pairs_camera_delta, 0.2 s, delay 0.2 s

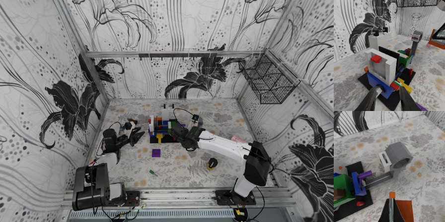R 147 117 828, 29 -16 94, 92 31 -23, 4. L -155 119 838, 77 -38 51, 63 59 -50, 33. Camera 895, -1 -64 -77

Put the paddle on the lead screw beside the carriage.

R: position x=-66 y=-10 z=+0 rotation rx=+1.3 ry=-7.2 rz=-8.1 grip=-4 | L: position x=+0 y=+0 z=+0 grip=+1
